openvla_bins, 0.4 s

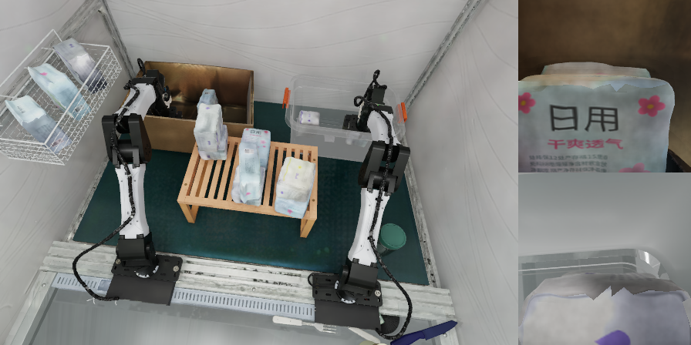R 399 -175 1115, 9 6 99, 98 20 -10, 91. L -361 -186 1090, -2 35 94, 100 1 2, 91. Camera 879, 3 -53 -85

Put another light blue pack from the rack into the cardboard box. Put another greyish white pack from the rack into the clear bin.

126 124 106 127 128 127 255 129 113 98 133 128 128 254
